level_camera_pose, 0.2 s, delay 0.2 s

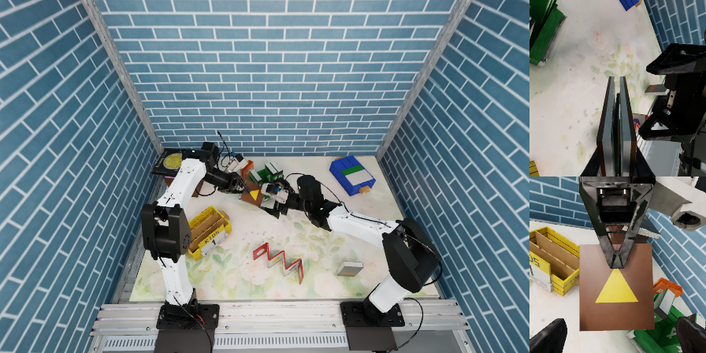R 8 677 480, -85 32 42, 29 -38 88, 90. L -64 671 498, 79 61 -1, 54 -71 -46, 20. Camera 895, 1 76 65, 100 -1 0
R502669370415532542529462588090 L484668374579561499554429454020

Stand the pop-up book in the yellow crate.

R504668368414531541528463588091 L484668374579561499554429454000
